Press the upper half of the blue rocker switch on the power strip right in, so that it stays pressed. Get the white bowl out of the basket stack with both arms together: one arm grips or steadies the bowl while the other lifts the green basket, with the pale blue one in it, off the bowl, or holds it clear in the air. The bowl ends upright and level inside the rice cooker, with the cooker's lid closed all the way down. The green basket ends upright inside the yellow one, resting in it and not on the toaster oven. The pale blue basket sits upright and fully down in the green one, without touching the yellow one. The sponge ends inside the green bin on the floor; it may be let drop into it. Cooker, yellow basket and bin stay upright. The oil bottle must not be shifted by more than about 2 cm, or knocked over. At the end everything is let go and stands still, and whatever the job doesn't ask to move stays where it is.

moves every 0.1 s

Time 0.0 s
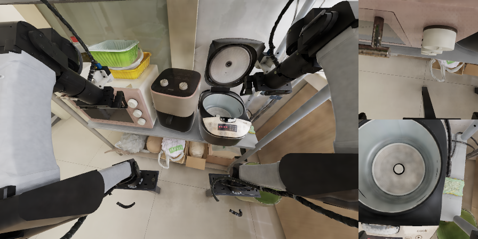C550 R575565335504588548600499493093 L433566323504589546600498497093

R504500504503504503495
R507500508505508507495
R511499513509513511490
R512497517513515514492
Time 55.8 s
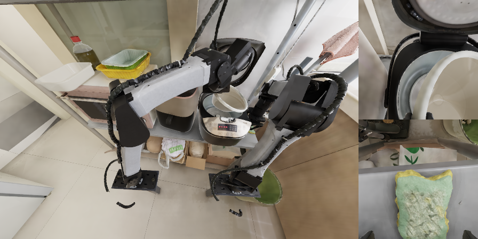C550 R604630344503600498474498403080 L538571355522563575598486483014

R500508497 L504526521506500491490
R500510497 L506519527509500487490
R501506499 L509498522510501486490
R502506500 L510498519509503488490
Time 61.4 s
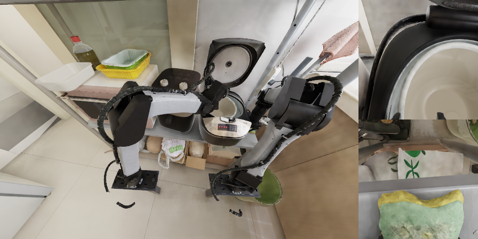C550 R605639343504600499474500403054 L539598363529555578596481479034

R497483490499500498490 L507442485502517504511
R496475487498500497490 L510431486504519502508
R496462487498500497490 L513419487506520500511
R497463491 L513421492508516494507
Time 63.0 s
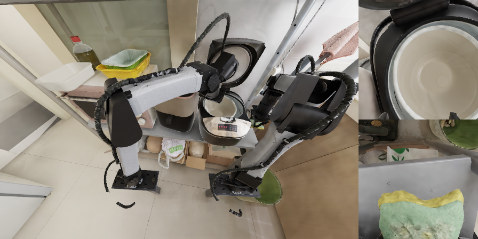C550 R603620338503600490474492404054 L541580354538569562586499449054

R501462506508500495490 L511457504509502486500
R501465505508500496490 L509464504508501488500
R501468505508500496490 L506475504506500491500
R501470506508500496490 L505487504504500495500
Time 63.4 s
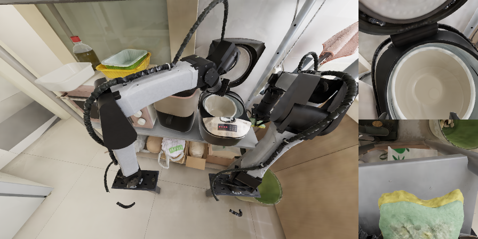C550 R603618338503599490474491404054 L542570355545560566585494447054

R501471506508500496490 L504498503
R501472506508500495490 L502502502
R501472507508500495490 L501504501
R501475506508500496490 L500505500
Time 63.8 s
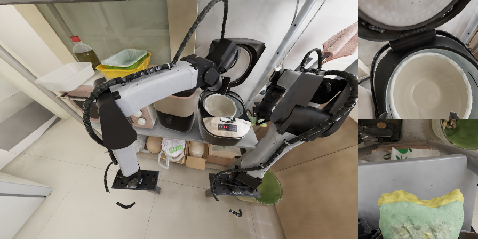C550 R604614338505600494474496403054 L543569356547558567585493447054

R501483504505500497490 L500506500
R500493501 L500506500
L499505501
R499503500 L499505501
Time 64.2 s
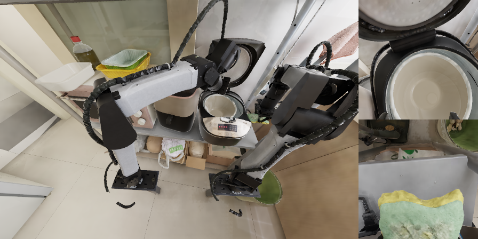C550 R604611339507600497474499403054 L543569356547558567585493447054

R500503501 L499505501
R500503501 L500505500
R500503501 L500505500
R500503501 L500505500
R500503501 L499505501
R500503501 L499505501
R500503501 L499505500
R500503501 L500505500
R500486502 L497494507502504498500
R500469503501499500490 L494483513505508495500
R499453512504497501490 L492468519509513491500
R495446515506495502490 L491450522513516486500
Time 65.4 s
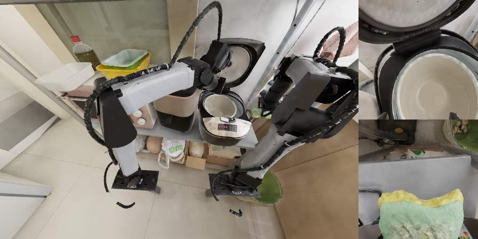C550 R606600343510599503475506403054 L541570361550557565582493443054

R481456512506492504490 L492434521516520482500
R467468505505489505490 L491426521519521481500
R456482492502488505490 L483432526519518482505
R453482484503489503490 L486441520518517484505
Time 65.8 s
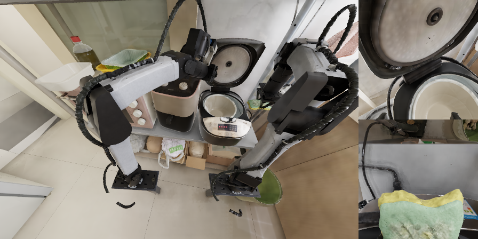C550 R598592347508599508483509402054 L535559373565542563573490432058

R453481478505490501490 L496449510516520485500
R455481476506491500490 L498456507515520486508
R457485478505493500490 L496462509515520486508
R458488479504494500490 L492468515514518487500
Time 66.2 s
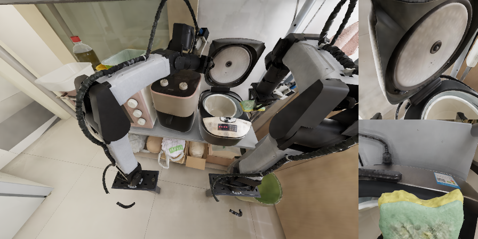C550 R584587340508599512494512401054 L531550380577527558562490422066

R471492485503496500490 L497476508511516490500
R474493481504498500490 L499481510511516490507
R474494475504500500490 L497481513511517489507
R471493472504500500490 L495479515512518489500
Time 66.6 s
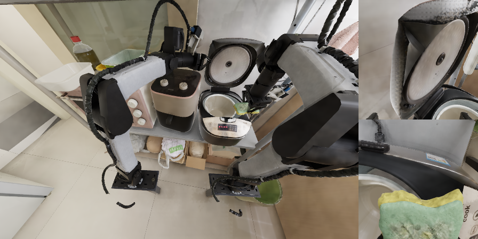C550 R574585334507599514499514401054 L528549387584517551553491415073

R477492467507504501490 L491478517513516489506
R487495461508509502490 L493472513514516489506
R493499458507511502490 L496467508514516489500
R498499459508513503490 L499467500512513491500
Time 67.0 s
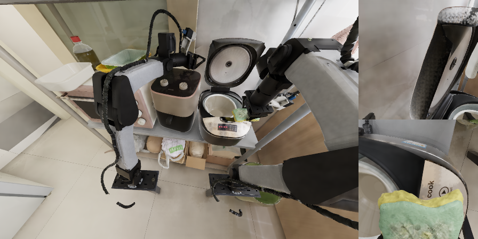C550 R568584321508598520493521402054 L524549396590507543544494410078

R502500460508514504490 L501472494509510494500
R504503458507515505490 L503477489506508496500
R510507461507512506490 L503479490505506496500
R516511463505508506490 L502482492504505497500
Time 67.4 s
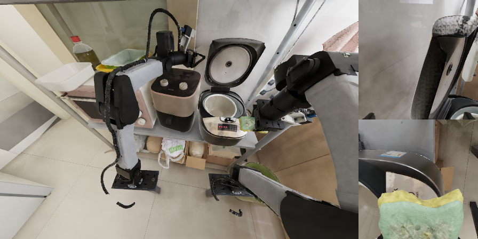C550 R572585308510596527475528407054 L524546395592503539540496408078

R517512471504504505490 L502484493503504497500
R520514480503497503490 L501486494503503498500
R523515487503492502490 L500490496502502498500
R529517490503489501490 L500495498
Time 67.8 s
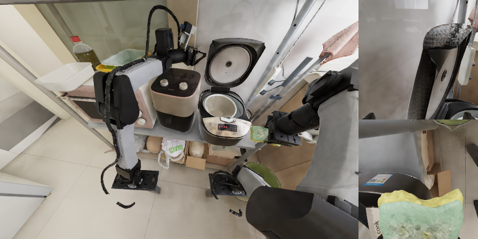C550 R580589299509596526465527410054 L525543394593500537537498407078

R521511497505488500490 L499497499
R523511499505487499490
R528513499505487499490
R536516495505489499490
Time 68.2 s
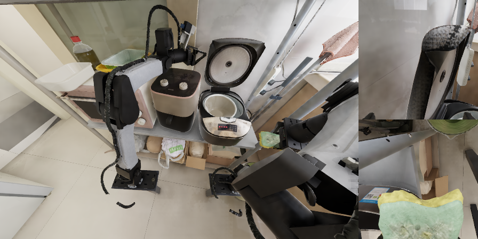C550 R589593295507596526468527409054 L525543394593500536536498407078

R528512498505490498490
R526514499506489497490
R527517498506489496490
R532522494506491497490
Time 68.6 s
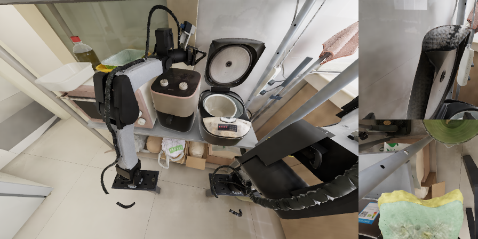C550 R599599291504596526471526408054 L525543394593500536536498407078

R525517498505492497490
R522520499505492496490
R521523498506492495490
R524532494506493497490
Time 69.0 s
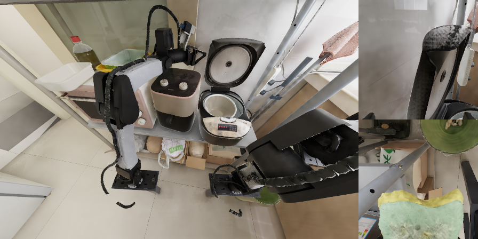C550 R605607288502596527474527407054 L525543394593500536536498407078

R520525496505494497490
R521525498505494496490
R521526498506494495490
R523534494506494496490
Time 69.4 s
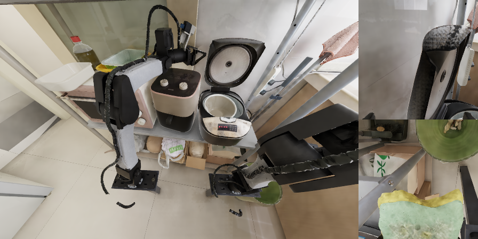C550 R610617285501596528476527407054 L525543394593500536536498407078

R518528496505495496490
R519527497505494495490
R521528498505494494490
R523536495505495496490
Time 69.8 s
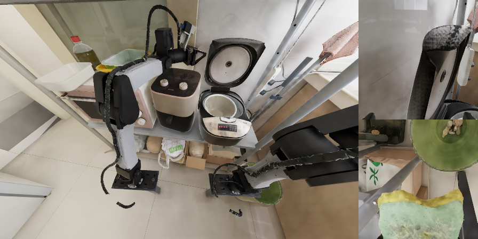C550 R615627282500596528479527406054 L525543394593500536536498407078

R517528497505496496490
R517528499505496495490
R517530501506495494490
R517539500506495496490
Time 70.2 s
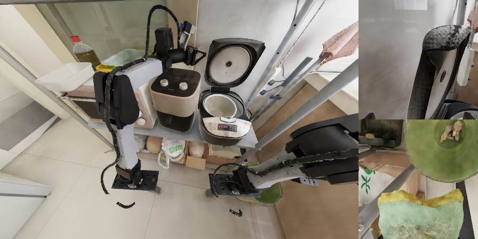C550 R619638280500596529481528406054 L525543394593500536536498407078

R512531501505496496490
R513530502505496495490
R515531503505496494490
R515540503505496496490
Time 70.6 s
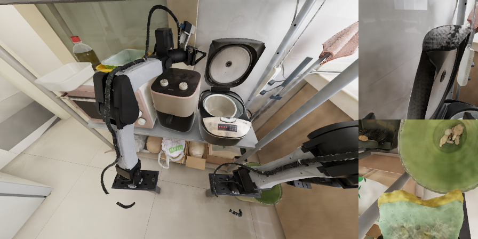C550 R622649279499596529483528406054 L525543394593500536536498407078

R510532503505497497490
R511530503505497496490
R513530503506497494490
R512534503506497495490
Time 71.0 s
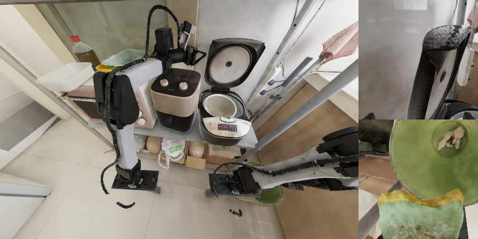C550 R625661278499596529485529405054 L525543394593500536536498407078

R510531503505497496490
R510524503505497496490
R510518503505497496490
R510515503505498496490
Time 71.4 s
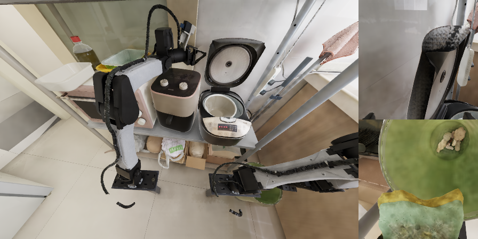C550 R625670278498596529486529405054 L525543394593500536536498407078

R511511504505498496490
R511508504505498496490
R509507504505498496490
R507507504505498497490
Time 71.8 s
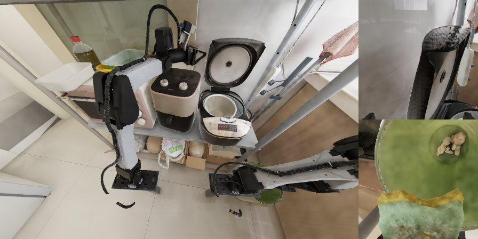C550 R627674278499596529487529405054 L525543394593500536536498407078

R506507503505498498490
R506507503505498498490
R506503504505498497490
R504501504505499498490
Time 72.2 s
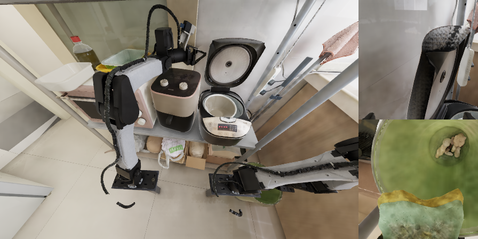C550 R628676278499596529488529405053 L525543394593500536536498407078

R503499504505499498490
R502499504505499498490
R502499504505499499490
R501499504505499499490
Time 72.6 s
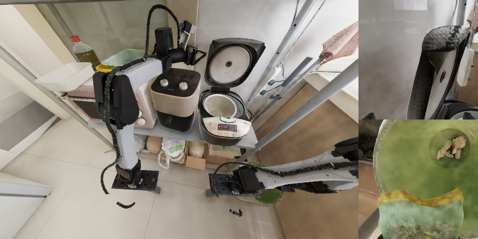C550 R629676278500595531489530405053 L525543394593500536536498407078

R500499503505499499490
R500499503503499499490
hold
hold
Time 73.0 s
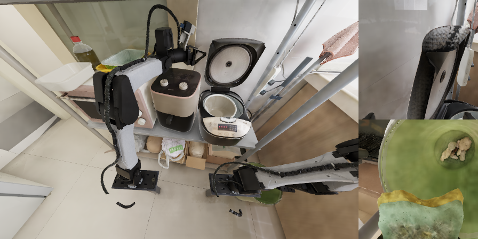C550 R629676279501594534489534406053 L525543394593500536536498407078

R498501501
R498501500
R498501500
R498501500
R498501500
R498501499
R498501499500500501514 L512500503
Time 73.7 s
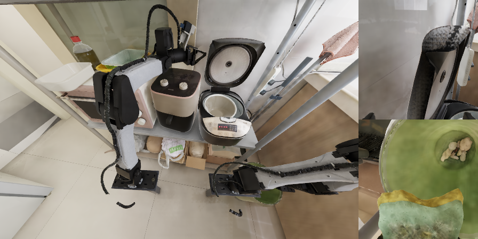C550 R629676279501594534490534406054 L525543394593500536536498407078

L524499506
R498500500500500501527 L537498509
R499500500500500500516 L549504513
R499500500500500500508 L541518514496500502500
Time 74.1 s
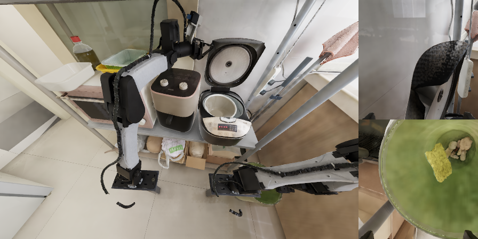C550 R629676279501594534490534406081 L534536394594496535535501406078

R500500500500500500512 L535525512496498505500
R501499500500500500512 L531524507498497507500
R501498500500500500506 L526519495505496511500
R501496500 L523519483509496515500
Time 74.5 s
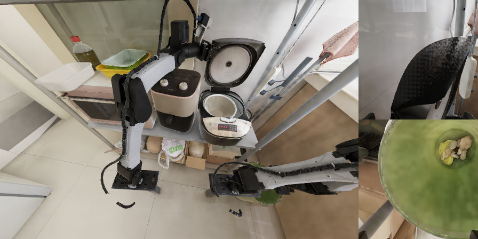C550 R629676279501594534489534406093 L542539393593501537537504407078

R502489500 L514522475512496518500
R502481500 L505517468515495520500
R503470500 L502515462517496521500
R505460500 L503515459518497521500
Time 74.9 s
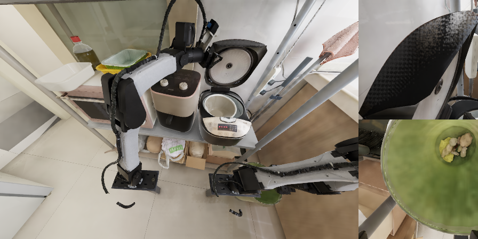C550 R628672279500594534489534406093 L542544385589513544541523412078

R505458500 L504517460519498521500
R503461500 L504518461519498521500
R501473500 L505519463519498521500
R502483499 L505520464519498521500
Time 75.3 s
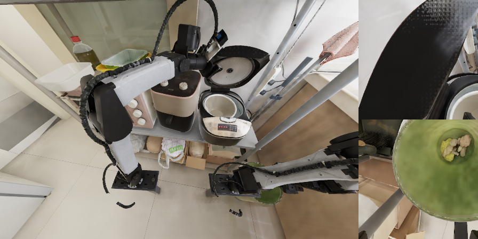C550 R628663279500594534489534406093 L541548372584523550537545419078

R503489500 L505522466520498521500
R505490500 L503525469519497521500
R507491500 L501527473520496521500
R508491500500500497500 L500526477520495520500
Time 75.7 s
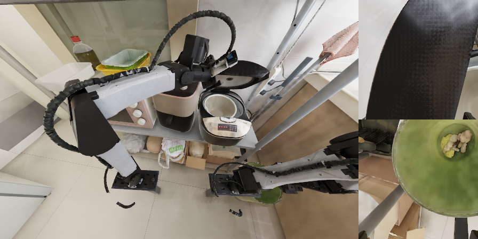C550 R627663279499594534489534407093 L542556360578531554525564427078

R508491500500500497500 L498525480521494519500
R507493500 L497523482521494518500
R504496500 L495518485523493517500
L493514487524493516500
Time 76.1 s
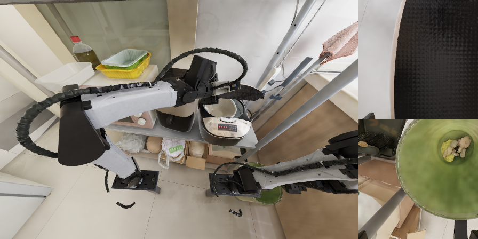C550 R629661279501594534490534406093 L540569351569540561508579439078

L490512489524493515500
L489510491524493513500
L492499497519494507500
L493496500518495506500
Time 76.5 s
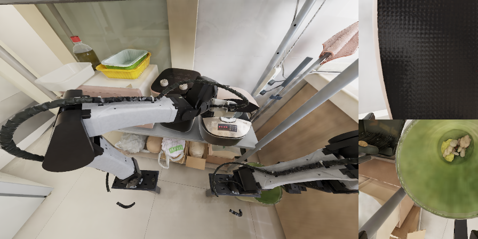C550 R629661279501594534490534406093 L537579345560541568494588453078

L495493501517495504500
L494496500516495504500
L495496501514495503500
L496493501513496502500
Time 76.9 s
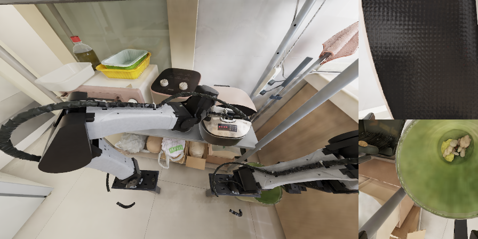C550 R629661279501594534490534406093 L535583344555539574486591462078

L498490501512496500500
L499488501511497499500
L500488501510497498500
L501489500509498498500
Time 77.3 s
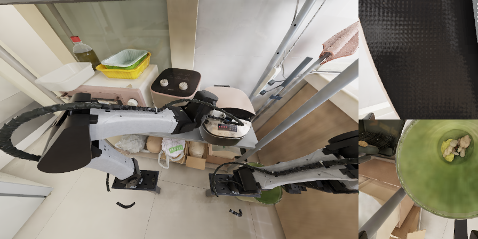C550 R629661279501594534490534406093 L534585344552537577481593467078

L501490500509498498500
L501491500508498498500
L501491500506498498500
L501492501504498497500
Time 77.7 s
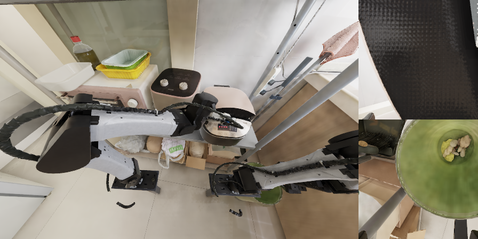C550 R629661279501594534490534406093 L534585343552534578481594471078

L501492501503498497500
L501492501503498497500
L501492501503498497500
L502492501503499497500
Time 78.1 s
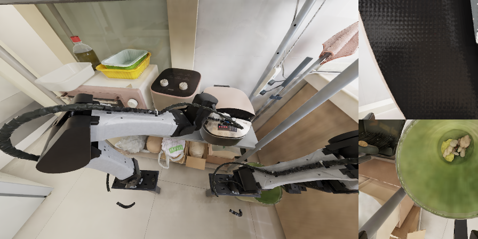C550 R629661279501594534490534406093 L533585343550534579481594472078

L503492500503500497500
L503492500502500497500
L503493501502500497500
L503493501502500497500
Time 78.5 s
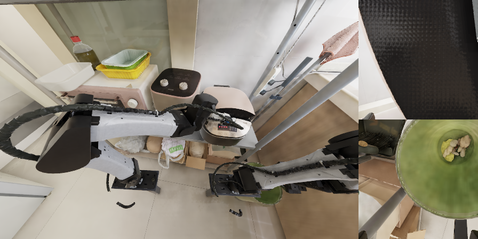C550 R629661279501594534490534406093 L533585343550533580481594473078

L503493501501500497500
L503494501
L504494501
L503494500
L501493496
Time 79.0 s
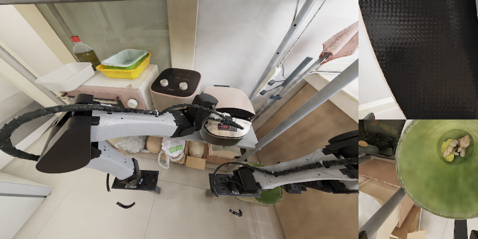C550 R629661279501594534490534406093 L533584343550532581482595473079

L498492491
L494490485
L490489479
L487489474
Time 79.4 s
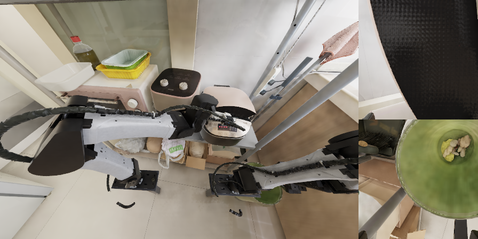C550 R629661279501594534490534406093 L532581340550529581485596476079

L484492473
L484496474497501502500
L485501476496501503500
L484509482496500506500
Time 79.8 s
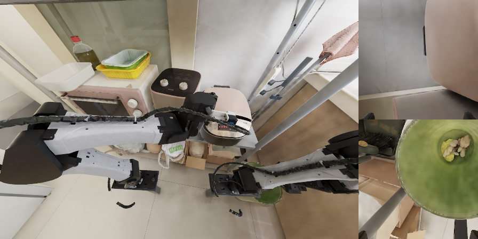C550 R629661279501594534490534406093 L529570333555520581494598480079

L485524489494499510500
L484529487493499514500
L482529482493499515500
L484529485493499515500
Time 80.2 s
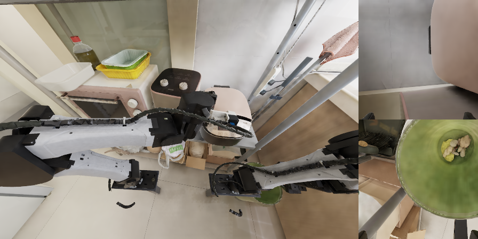C550 R629661279501594534490534406093 L527566329555519581495598480079

L486531491494499514500
L489535498494498514500
L492536498494499514500
L492536498494499514500
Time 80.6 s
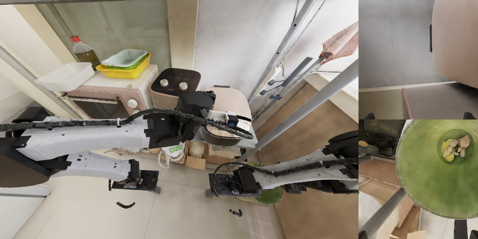C550 R629661279501594534490534406093 L526566328554519582496598480079

L493536498494500514500
L493534498494500514500
L494530498495500512500
L496523498496500510500
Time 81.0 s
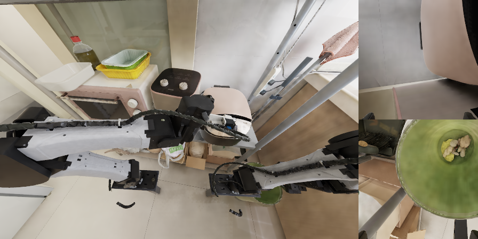C550 R629661279501594534490534406093 L525571327552526581489597476079

L497517499497501508500
L498511499498501506500
L500507500499501503500
L501503500
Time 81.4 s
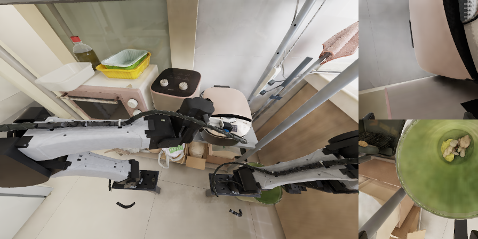C550 R629661279501594534490534406093 L523574327551530581484595475079

hold
hold
hold
hold
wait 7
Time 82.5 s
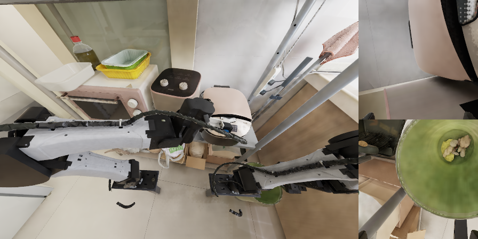C550 R629661279501594534490534406093 L524574327551530580484595474079

hold
hold
hold
hold
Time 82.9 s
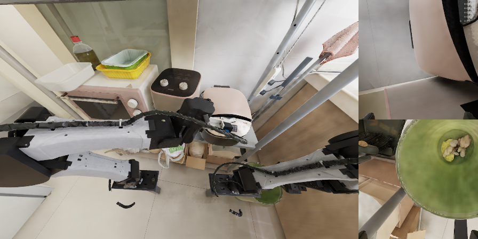C550 R629661279501594534490534406093 L524574327551530580484595475079

done
